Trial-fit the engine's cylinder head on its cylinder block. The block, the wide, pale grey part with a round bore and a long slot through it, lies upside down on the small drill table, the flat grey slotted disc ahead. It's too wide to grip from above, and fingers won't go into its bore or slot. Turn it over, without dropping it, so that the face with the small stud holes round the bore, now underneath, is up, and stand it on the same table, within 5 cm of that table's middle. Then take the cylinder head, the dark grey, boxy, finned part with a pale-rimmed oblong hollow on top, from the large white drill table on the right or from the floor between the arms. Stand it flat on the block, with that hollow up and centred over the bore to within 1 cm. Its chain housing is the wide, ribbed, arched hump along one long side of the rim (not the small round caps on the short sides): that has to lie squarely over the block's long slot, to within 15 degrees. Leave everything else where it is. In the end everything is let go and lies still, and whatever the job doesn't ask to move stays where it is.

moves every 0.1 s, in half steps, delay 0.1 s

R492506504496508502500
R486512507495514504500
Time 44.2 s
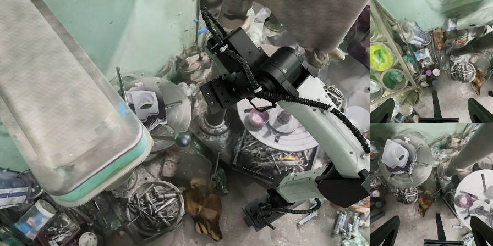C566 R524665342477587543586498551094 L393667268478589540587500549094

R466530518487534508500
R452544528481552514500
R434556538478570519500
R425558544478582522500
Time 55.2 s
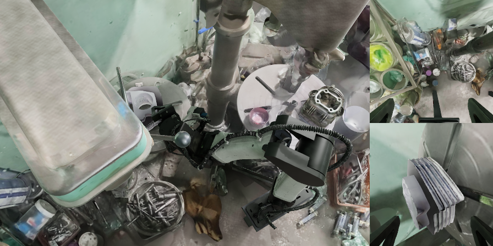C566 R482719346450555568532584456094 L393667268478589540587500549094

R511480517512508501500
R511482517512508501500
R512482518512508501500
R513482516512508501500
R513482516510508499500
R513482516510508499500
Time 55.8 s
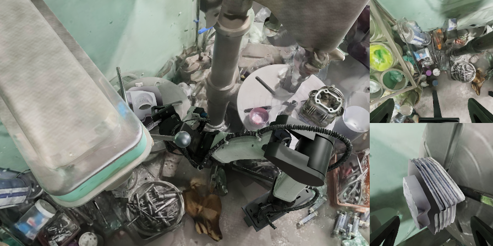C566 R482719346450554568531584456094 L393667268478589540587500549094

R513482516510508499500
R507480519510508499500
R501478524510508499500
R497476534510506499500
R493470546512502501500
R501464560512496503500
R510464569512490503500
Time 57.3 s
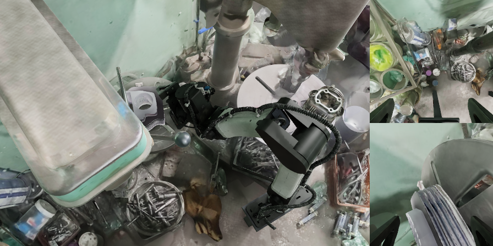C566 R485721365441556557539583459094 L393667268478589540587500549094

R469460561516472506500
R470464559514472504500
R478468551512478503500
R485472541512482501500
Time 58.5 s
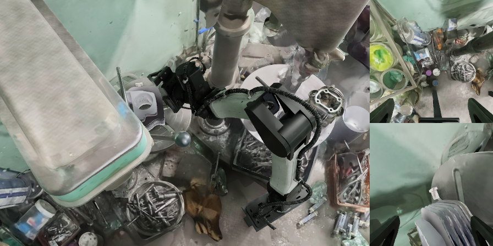C566 R479719375430553547543585469094 L393667268478589540587500549094

R502476518509498501500
R502476518509498501500
R502476518509498501500
R502476518509498501500
R502478518507500500500
R504484515506500499500
R504492508
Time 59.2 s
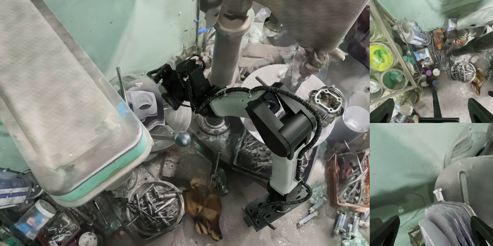C566 R479717377429551548542586471094 L393667268478589540587500549094

R505496503
R505496503
R505496503
R504494505
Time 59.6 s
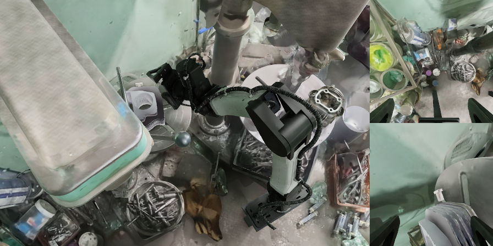C566 R479717377429552547543586472094 L393667268478589540587500549094

R504494505
R504494505
R504494505
R504494505
R504494505
R504494505
R502494504
R503494502
R502494501
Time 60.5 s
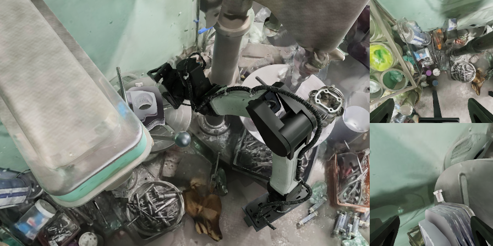C566 R479717377429552547543585472094 L393667268478589540587500549094

R502494501
R514496486502506501500
R526496472502512501500
R546498442502522501500
R559490426504532505500
R545476410509538508500
R534470410511542512500
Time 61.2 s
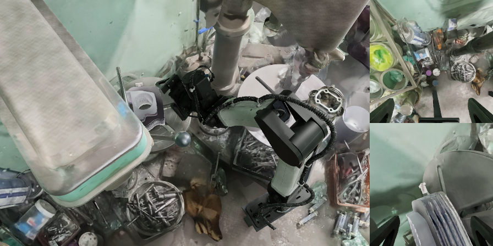C566 R486721367435556551545583466094 L393667268478589540587500549094

R518472416513544513500
R509478422512548515500
R493482438510546514500
R483482450510546514500
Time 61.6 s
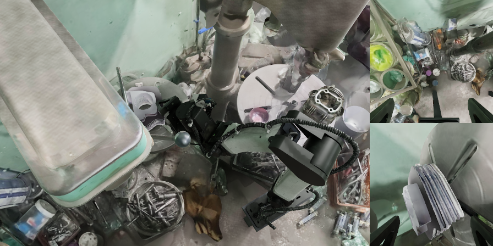C566 R485720350441554560541584465094 L393667268478589540587500549094

R478484476508540513500
R470486495505536511500
R481494518503528507500
R495500530502522504500
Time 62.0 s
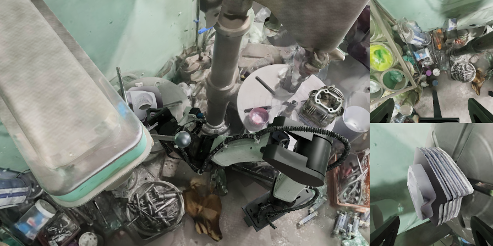C566 R478717344446549569532587463094 L393667268478589540587500549094

R510508535500516500500
R512508539500514500500
R515504546500510500500
R512504544500506500500
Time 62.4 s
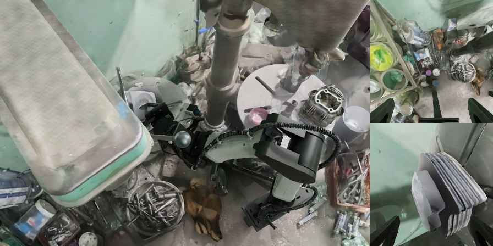C566 R477717349449548572529588462094 L393667268478589540587500549094

R514504548500500500500
R518502555503498499500
R517500557503492499500
R513498557504488501500
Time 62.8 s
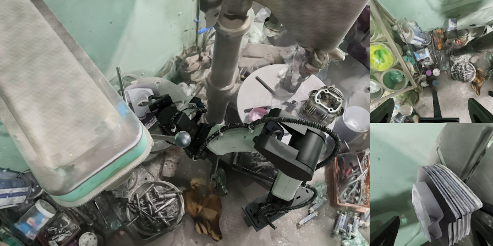C566 R480717356450550571530587460094 L393667268478589540587500549094

R501496556505482503500
R493492558507478504500
R480490559506474506500
R469484554506470506500
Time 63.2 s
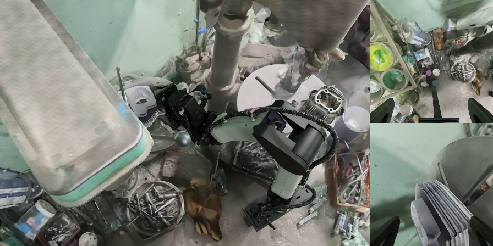C566 R484719365447552567534586461094 L393667268478589540587500549094

R458486544506466506500
R454492537502464504500
R460500528501468503500
R466504518500472500500
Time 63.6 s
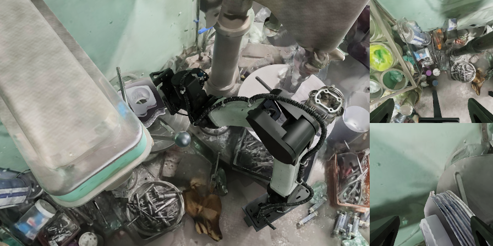C566 R479716376438549561536587467094 L393667268478589540587500549094

R479512503497480498500
R488516492497488498500
R493518488497492498500
R497518491497496498500
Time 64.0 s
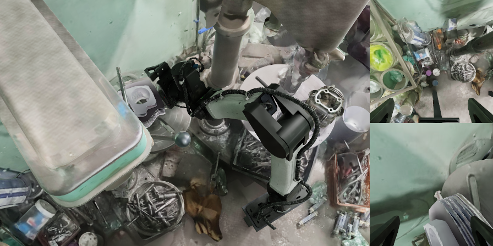C566 R476715378432548556538588471094 L393667268478589540587500549094

R498518492
R498518492
R498518492
R498518492
R498518492
R498516492
R498514492
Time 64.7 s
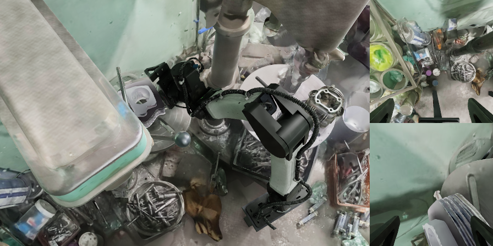C566 R476716378432548555539588471094 L393667268478589540587500549094

R497510493
R499508494
R499508494
R499506494
R499506494
R499508494
R499506494
R499506494
R499506494
R499506494
R499506494
R514504483498502499500
R530502472498506499500
R558500452498512499500
R576478443502518504500
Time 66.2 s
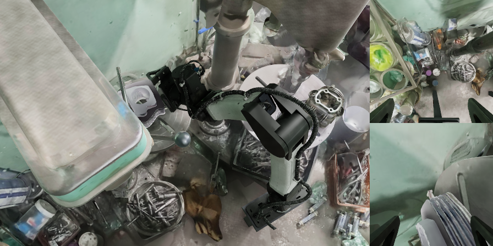C566 R479720375434552553542585468094 L393667268478589540587500549094

R564452432509526511500
R546446427514534514500
R519456421516540516500
R509466425518544517500
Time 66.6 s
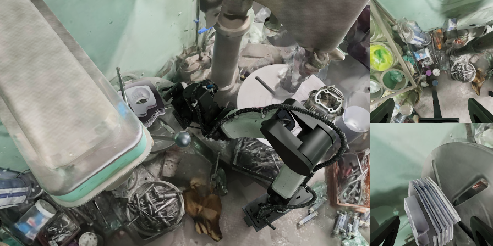C566 R488721361438554557541584465094 L393667268478589540587500549094

R493470442519550518500
R482470455520552520500
R472470474521554523500
R470484487520554520500
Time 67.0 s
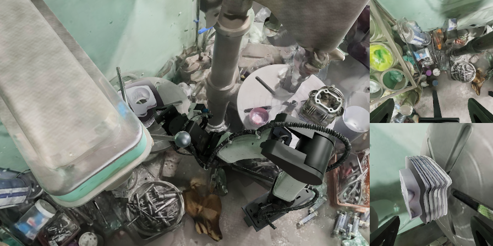C566 R482722346444550566536587465094 L393667268478589540587500549094

R465484506520554520500
R463478512521552523500
R480488520516544520500
R497498527512540515500
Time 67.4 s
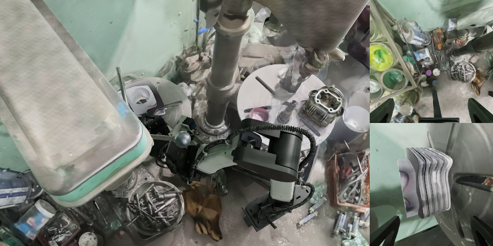C566 R473724343455543578526590466094 L393667268478589540587500549094

R508502534508532510500
R508506534506528506500
R509506537505522503500
R508506539504520501500
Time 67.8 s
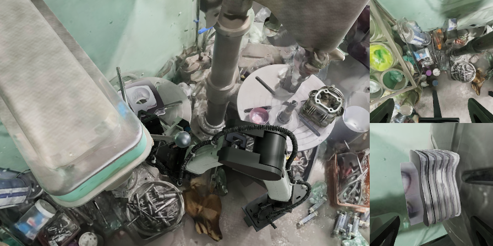C566 R470723346461538584518593467094 L393667268478589540587500549094

R510506543503518499500
R513506542502516497500
R515508532502514497478
R516512520501512496478
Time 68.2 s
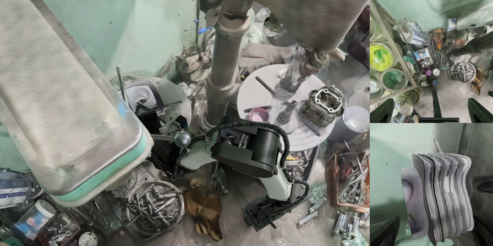C566 R469724351464537586515593467089 L393667268478589540587500549094

R514508512502510497476
R514506512503510499481
R514506512503510499460
R512504511503510499460
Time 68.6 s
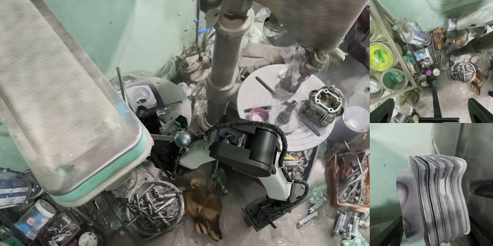C566 R469725352465537586516593466079 L393667268478589540587500549094

R515504510501510498460
R515504510501510498490
R515504510501510498490
R515504510501510498490
R515506510501510498490
R515504510501510498490
R513504509501510498490
R513504509501510498490
R513504509501510498490
R515504510501510498490
R515504510501510498490
R513504509501508498490
R513504509501508498490
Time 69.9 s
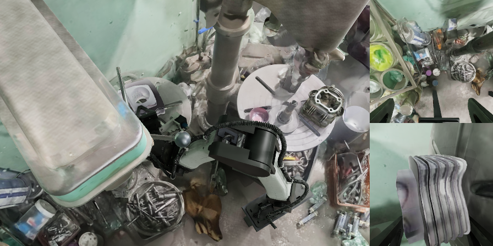C566 R469725352465537586515593466079 L393667268478589540587500549094

R514504507501508498490
R513504509501508498490
R513504509501508498490
R518504502501502498490
R523502494501496498490
R534498477501482498490
R545496461498468499490
R559492448497456498490
R558490442497450498490
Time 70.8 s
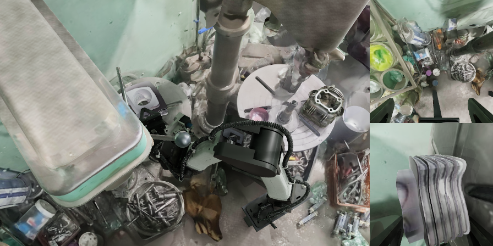C566 R473725349457536583517593468079 L393667268478589540587500549094

R554488444498446496490
R550488447499442497490
R544488455501438498490
R542490458501434498490
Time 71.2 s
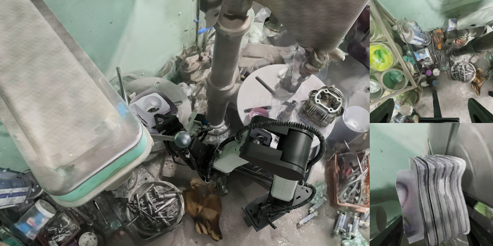C566 R484724344441539571525592470079 L393667268478589540587500549094

R535490468501432498490
R533492472503430499490
R527492477503428499490
R522494478503426499490
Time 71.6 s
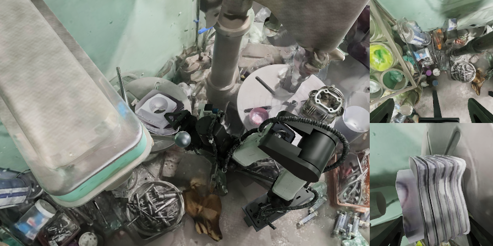C566 R491724346426540553532591475079 L393667268478589540587500549094

R512494482503426499490
R504492486503426499490
R491494492503426499490
R481494492502424501490
